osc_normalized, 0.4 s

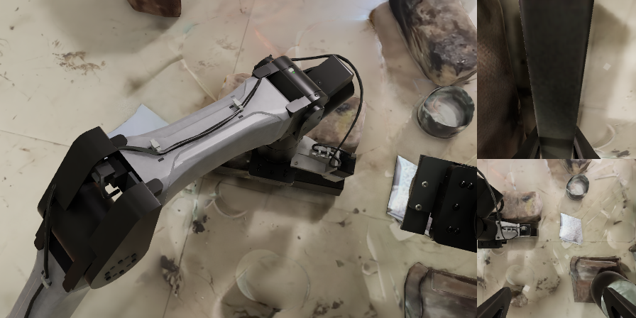R 281 -247 307, 47 3 -88, 1 -100 -2, 92. L 368 -52 40, 1 1 -100, -100 -3 -1, 30. Camera 97 -65 755, 35 9 -93, 25 -97 0

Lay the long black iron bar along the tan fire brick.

[0.000, 0.000, 0.000, 0.000, 0.000, 0.000, -1.00, 0.001, -0.003, 0.000, 0.000, 0.000, 0.000, 1.00]
